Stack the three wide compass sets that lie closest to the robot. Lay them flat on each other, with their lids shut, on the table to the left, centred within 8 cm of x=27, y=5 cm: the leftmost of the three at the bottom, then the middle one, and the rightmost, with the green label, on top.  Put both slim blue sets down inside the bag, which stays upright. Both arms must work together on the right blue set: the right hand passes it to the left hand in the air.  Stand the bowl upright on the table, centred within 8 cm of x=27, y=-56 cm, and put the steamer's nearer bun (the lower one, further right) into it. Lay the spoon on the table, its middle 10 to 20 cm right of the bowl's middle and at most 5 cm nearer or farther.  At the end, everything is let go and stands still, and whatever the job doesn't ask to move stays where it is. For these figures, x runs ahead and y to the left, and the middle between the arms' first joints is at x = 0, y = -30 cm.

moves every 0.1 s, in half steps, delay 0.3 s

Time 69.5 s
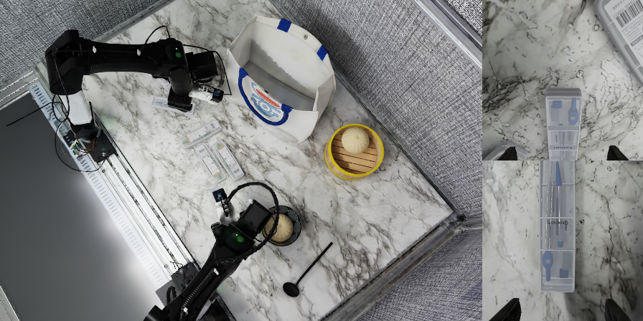C575 R493778275492595529593497536059 L456775366499600501483501401065

R495496502
hold
hold
hold
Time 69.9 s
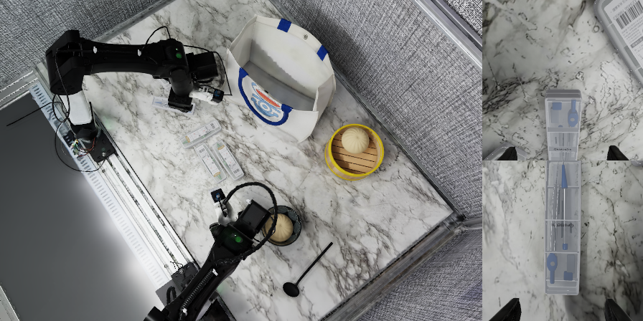C575 R492778276491595530593497538059 L456776365499600501483501401065

R499522502500498500500 L500524500
R497542503 L500542500
R495554502 L501554498
R498550506 L506548500
R505538510 L512536502500500494500
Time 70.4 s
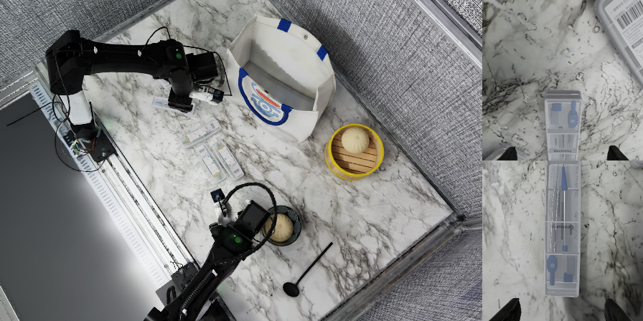C575 R491781275491595530593497538059 L455778365498600501483501401065

R509530512 L513526505501500492500
R507524509 L513522505500500494500
R506522506 L511518504
R504520506 L509516503
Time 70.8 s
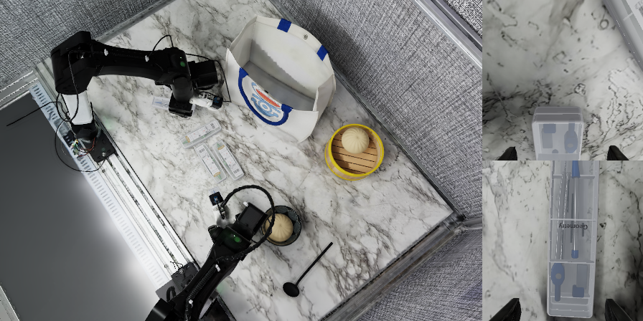C575 R490788275490595530592498538059 L454786365498600501483500401065

R503520503 L506516502
R501522503 L504516501
R501518503 L504514501
R501514503 L504508501
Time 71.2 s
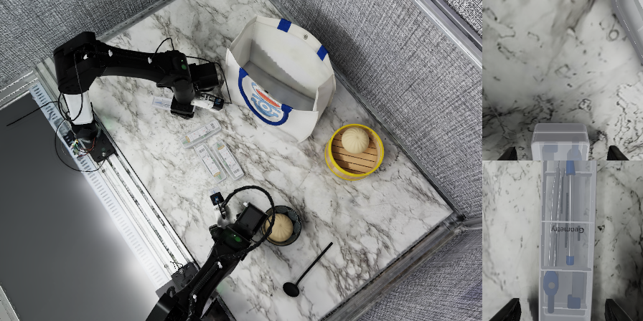C575 R491791276491595531592497538059 L455789365499600501483501402065

R501508503 L506502500
R502506501 L504500499
R500506500
R499506497
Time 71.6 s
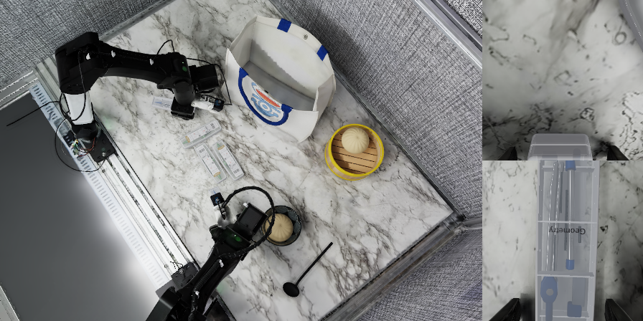C575 R491792276491595531592496538059 L455791365499600501483501402065

R499506497
R499506497
R499506497
R499506497
R499504497
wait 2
